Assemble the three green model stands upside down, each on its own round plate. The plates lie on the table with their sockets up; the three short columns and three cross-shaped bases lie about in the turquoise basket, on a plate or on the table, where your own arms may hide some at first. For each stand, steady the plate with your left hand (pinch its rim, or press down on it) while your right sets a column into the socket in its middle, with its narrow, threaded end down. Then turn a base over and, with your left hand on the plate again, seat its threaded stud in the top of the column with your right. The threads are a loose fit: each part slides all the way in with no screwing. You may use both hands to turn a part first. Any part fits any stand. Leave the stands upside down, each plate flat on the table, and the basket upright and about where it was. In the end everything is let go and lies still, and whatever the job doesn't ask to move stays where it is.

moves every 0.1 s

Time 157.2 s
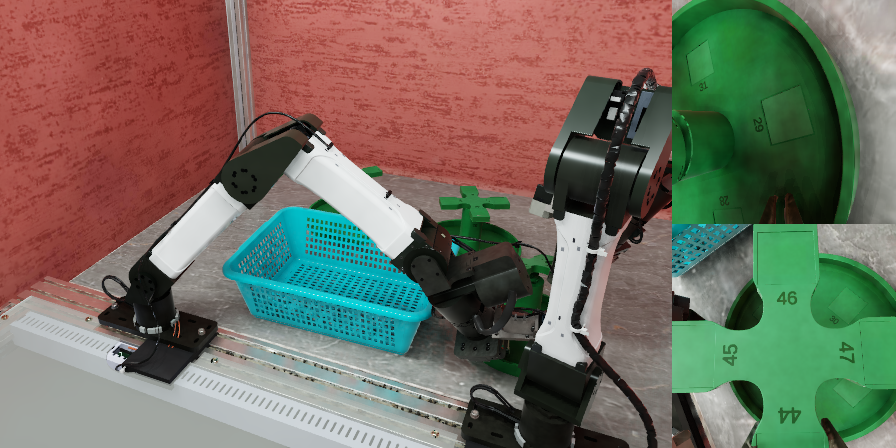C529 R584625428455588516572525565032 L566651418557577528475548416006

R503511500506499497490 L471547506503500517500
R503512499511499496490 L471547506503500517500
R504514498513499496490 L471547506503500517500
R503514498514499496490 L471547506503500517500
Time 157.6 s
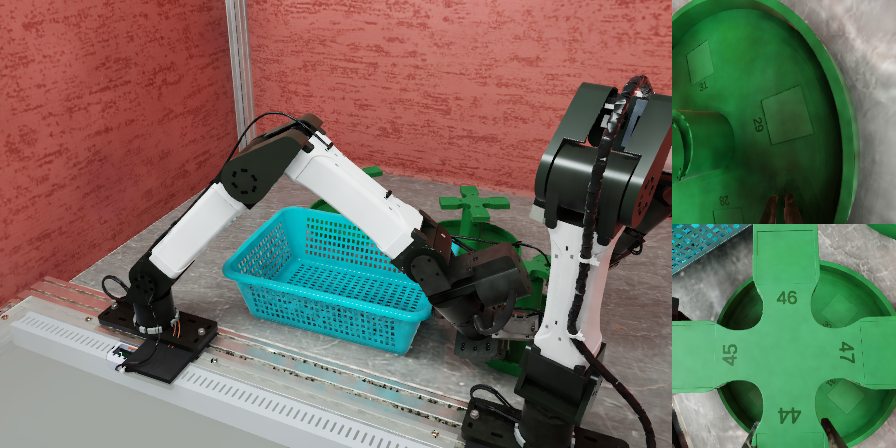C529 R584627427457586526572516567033 L566651418557577528475548416006

R503514498515499496490 L471547507503500517500
R502513498516498496490 L471547507503500517500
R502510498515498497490 L471547506503500517500
R501510496513498497490 L471547506503500517500
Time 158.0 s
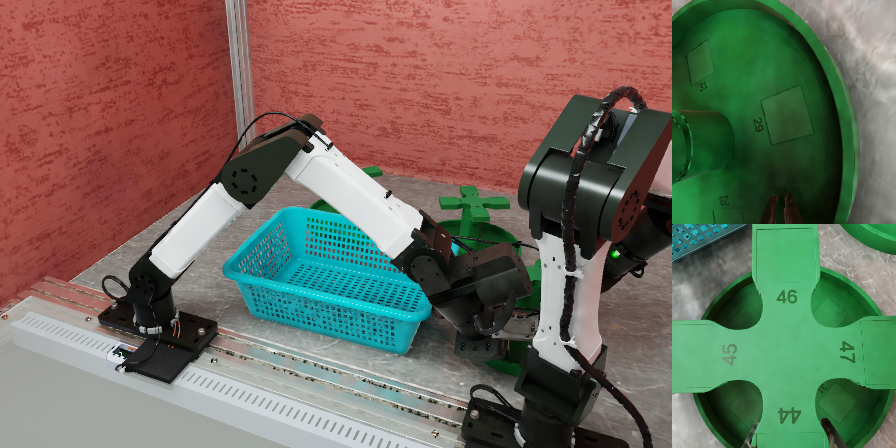C529 R584631426459582539573504568032 L566651418557577528475548416006

R501510496507497498490 L471547506503500517500
R500510496502497498490 L471547506503500517500
R500511494497497498490 L471547506503500517500
R499513491495498499490 L471547506503500517500
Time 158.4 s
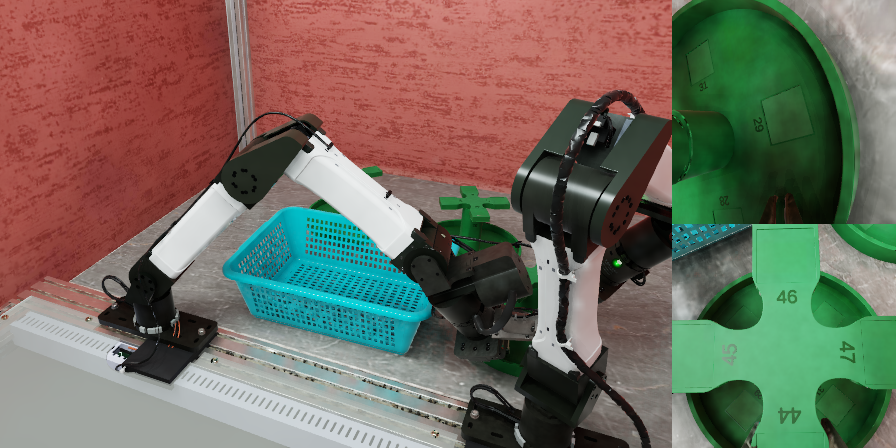C529 R584631425459580543573500568032 L566651418557577528475548416006

R499513491495498499490 L471547507503500517500
R499513491495498499490 L471547507503500517500
R499513491495498499490 L471547506503500517500
R499513491495499499490 L471547506503500517500
R499513491494499499490 L471547506503500517500
R499513491494499499490 L471547507503500517500
R499513491494499499490 L471547506503500517500
R499512491494499499490 L471547506503500517500
R503505497497499500490 L478535505502500513500
R507497503500500500490 L485524504502500509500
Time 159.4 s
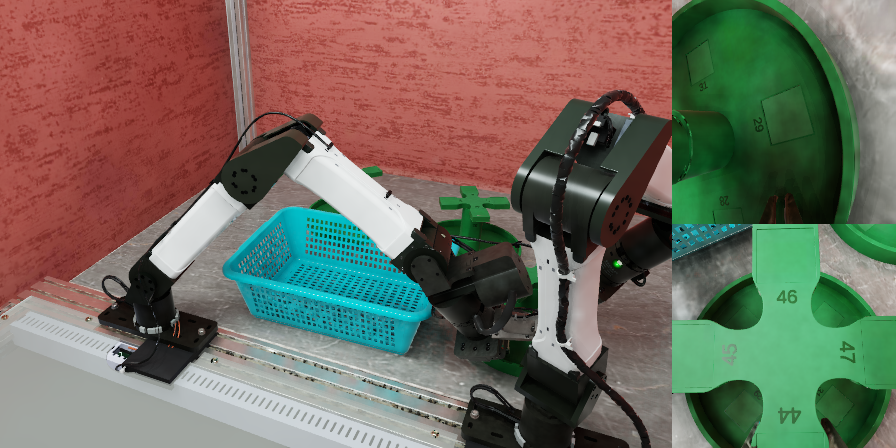C529 R584631425459580543573500569032 L566651418557577528475548416006

R508496503500500500536 L493511502501500505500
R507496501500500499536 L500499501501500501500
R507495500501500498531 L499491501
R507491501 L498484500
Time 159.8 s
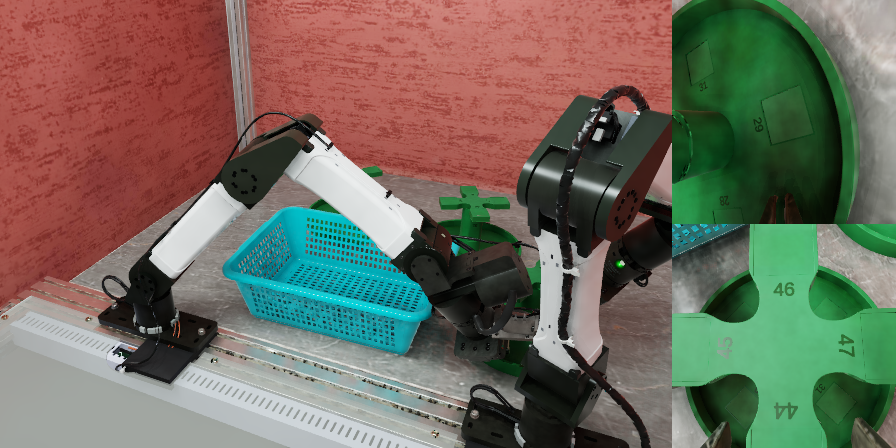C529 R585632425458581542573503569067 L566651418557578527475548416006

R508484499 L494475497
R509478497 L491467495
R510469493 L485458489
R509463489 L480450484500499497500
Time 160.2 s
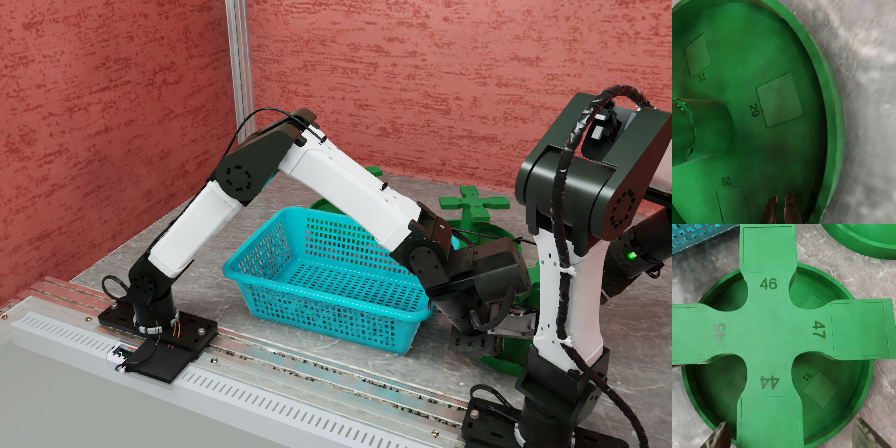C529 R589627424461581544574499568067 L563647416554580527472547416006

R505471491 L485457488500498496500
R499482493 L490471497500497497500
R494492495499498503500 L493488507501496499500
R496494496 L494497511502496501500
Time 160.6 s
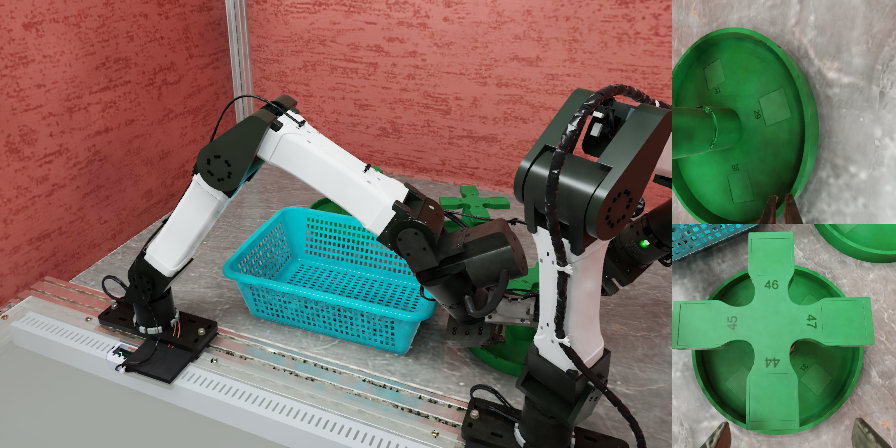C529 R590622423460581543573500568067 L561639411558578524472547416006

R498494498 L494496511502496501500
R499493499 L496494510502496500500
R500494500 L497494509502496500500
R500495500 L498494507
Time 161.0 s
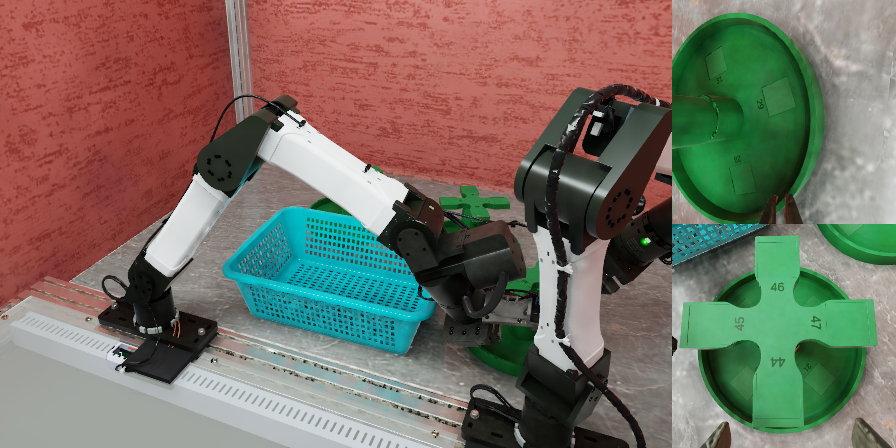C529 R589621422459581543573500569067 L560640413555579527473547416006

R500497500 L499493504
L501493501
L501495500
L501498499
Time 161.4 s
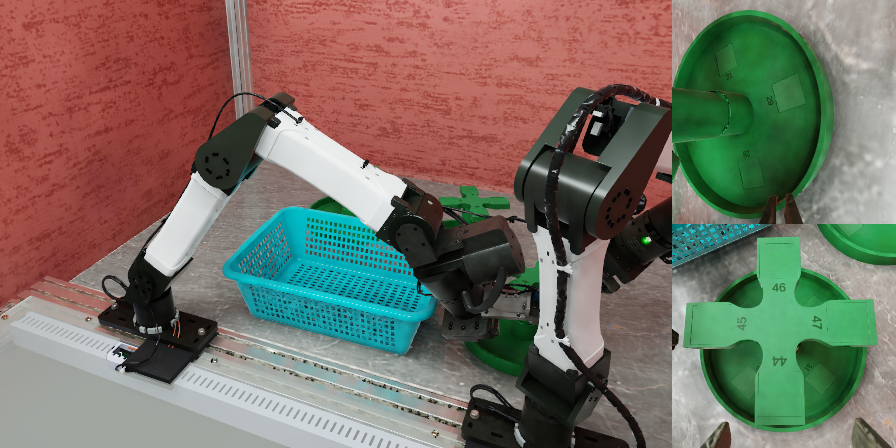C529 R589621422459581543573501569067 L559638414556578528475548416006

hold
hold
R501498500 L497490503
R501497500 L492480508500499499500
R502491499500500500508 L482463523500496499540
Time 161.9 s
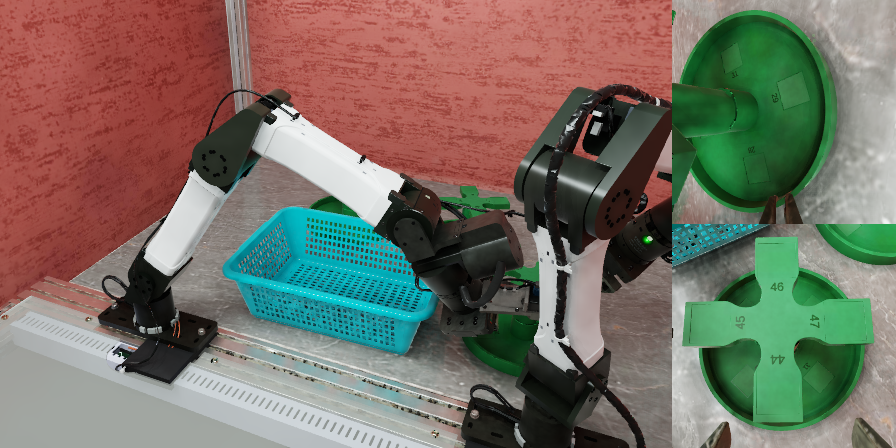C529 R590620422459581543573500569069 L558634415556578528476548416015

R503485498500500500508 L473452537500494500540
R500478500 L466447553500489501540
R496475501 L461449562500485502531
R493477500 L465461562501484504522
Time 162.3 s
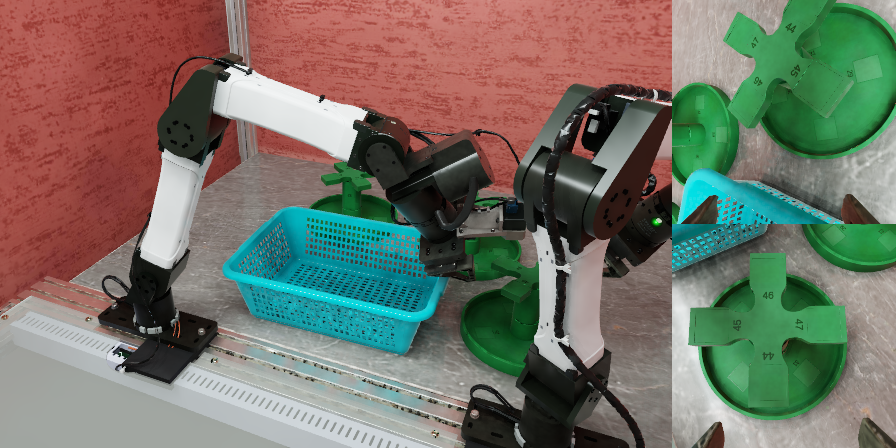C529 R592613423462581545573497568074 L550613431556575534489548413072

R492480499498500503500 L469472559501485505507
R491487498498500503500 L477483543501490506500
R492492498498500503500 L483484530500494505500
R493497499498500503500 L490487513500498503500
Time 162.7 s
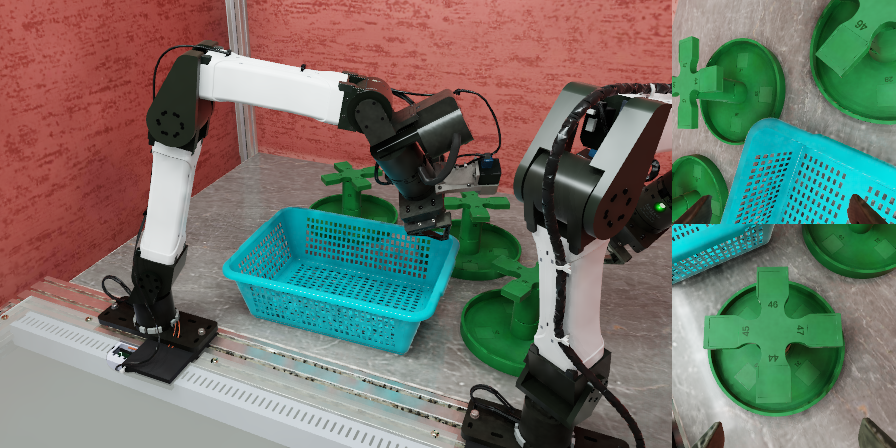C529 R591609422461581544573498568074 L542607447547578542498548413075

R495498500 L496490503
R496499500 L499495498
R496499501 L501498498
R497500501 L502498498
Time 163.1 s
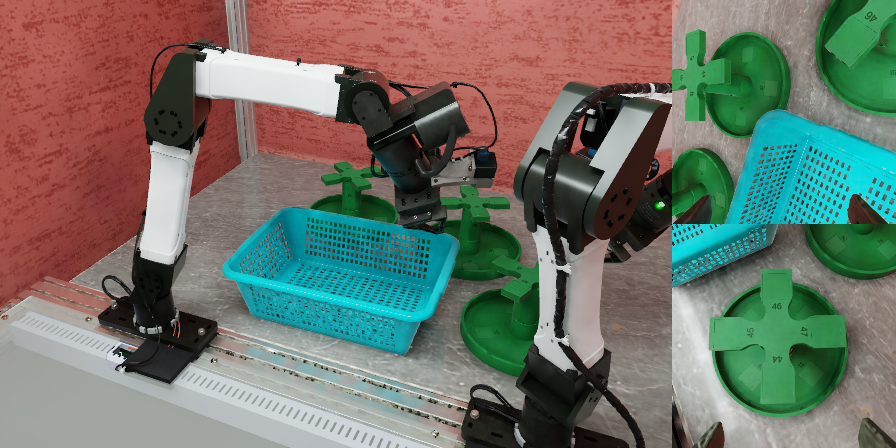C529 R590608422460581543573500568074 L541605447546578542498548413075

R498500501 L503498498
L504498498
L503499497
L502501498
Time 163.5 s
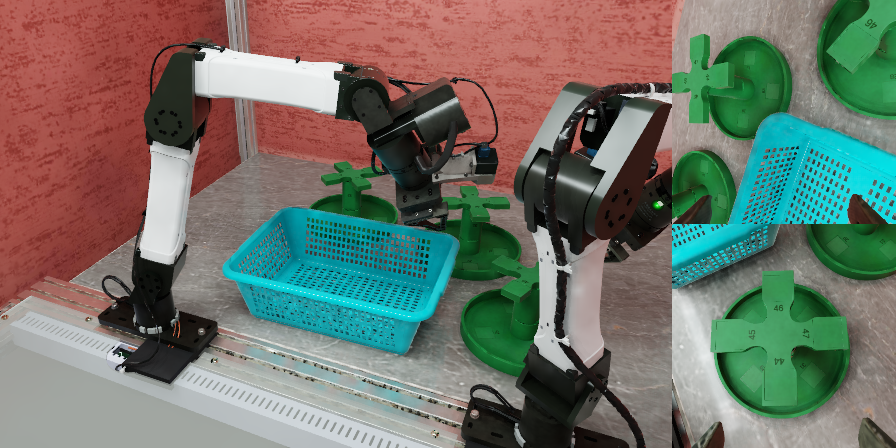C529 R590608422459581543573500568074 L541604447547577542498549413075

L501503498
L501503498
L501503498
L501503499
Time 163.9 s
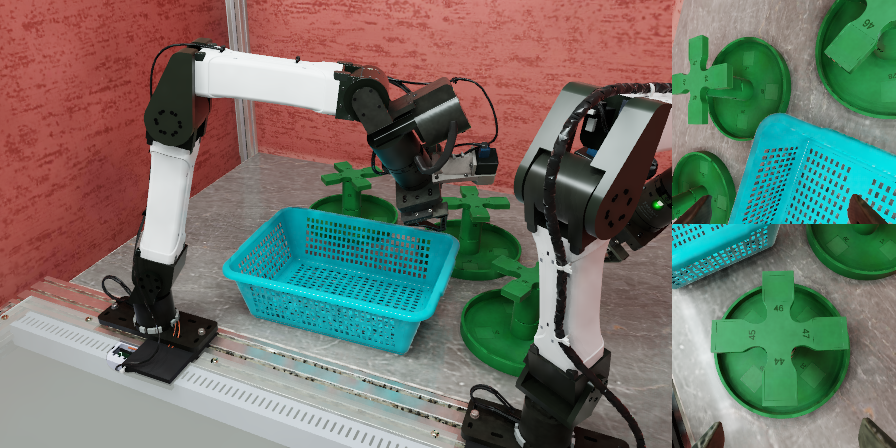C529 R590608422459581543573501568074 L542604447547578541497548412075

L501503499
L501503499
L501503499
L501503500
L501502500
L501502500
L501502500
L500503500
L500502500
hold
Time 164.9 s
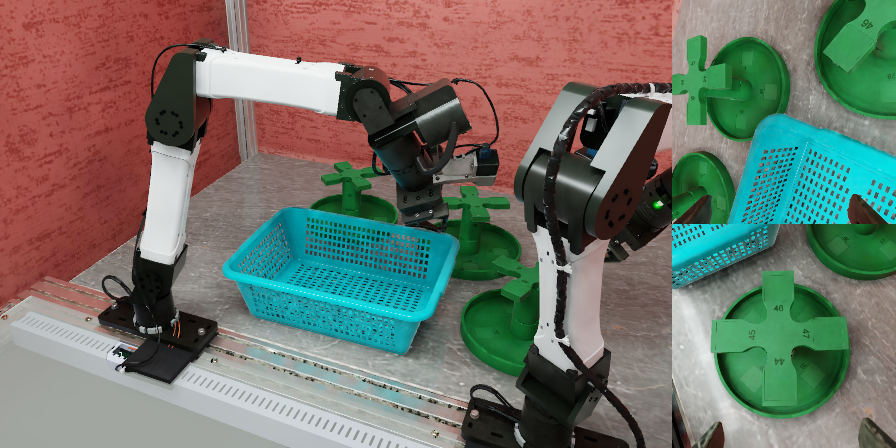C529 R590608422459581543573501568074 L542605447547578541497548412075

hold
hold
hold
hold
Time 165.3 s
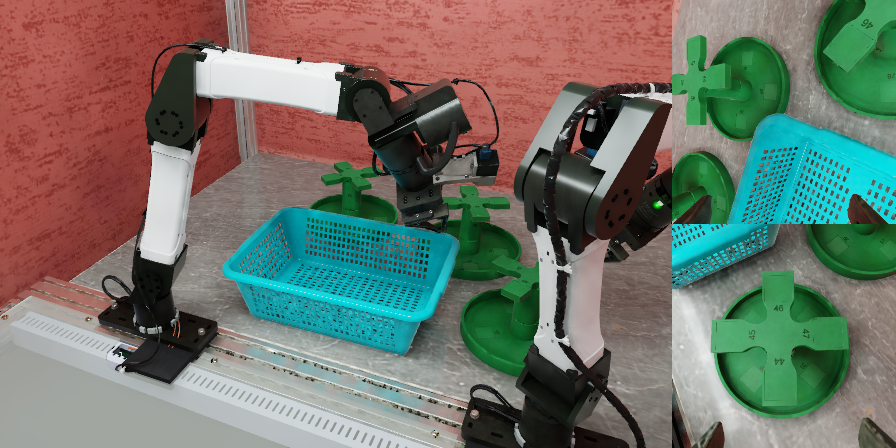C529 R590608422459581543573501568074 L542605447547578541497548412075

hold
hold
hold
hold
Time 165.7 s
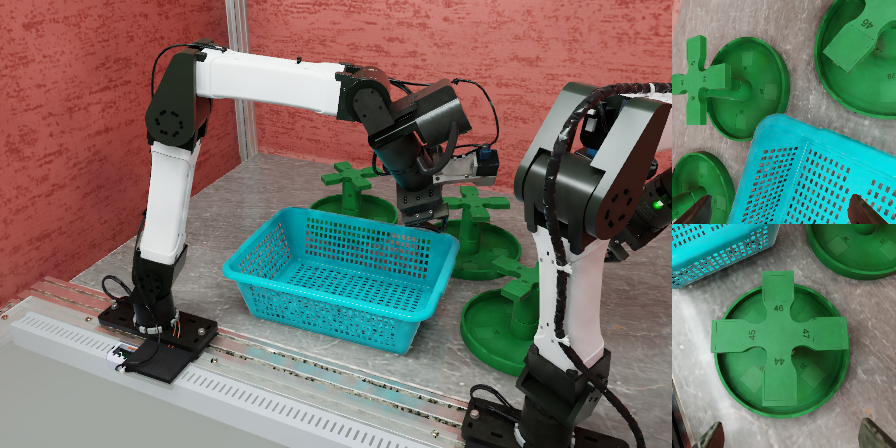C529 R590608422459581543573501568074 L542605447547578541497548412075

hold
hold
hold
hold
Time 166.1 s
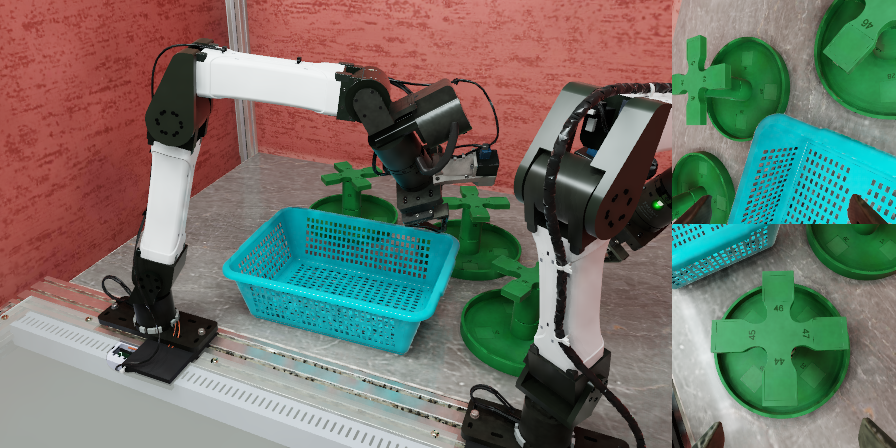C529 R590608422459581543573501568074 L542605447547578541497548412075

done
